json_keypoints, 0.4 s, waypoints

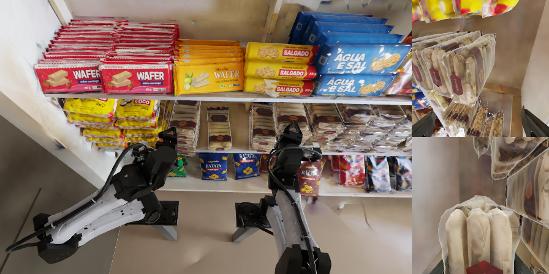R 280 -306 245, 93 -38 3, 2 -1 -100, 51. L 206 137 245, 93 -12 -33, 33 -5 94, 91. Camera -173 23 852, 55 0 -84, 2 -100 2
{"right": {"points": [168.9, -261.3, 241.9, 279.3, -305.9, 280.4, 280.8, -307.0, 209.6]}, "left": {"points": [93.9, 152.1, 284.9, 224.4, 134.6, 297.1, 187.8, 140.1, 192.5]}}

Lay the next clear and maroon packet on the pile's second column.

{"right": {"points": [168.5, -312.1, 236.9, 284.0, -343.1, 270.2, 284.6, -343.5, 206.4]}, "left": {"points": [94.0, 152.3, 285.1, 224.5, 134.6, 297.2, 187.8, 140.2, 192.7]}}
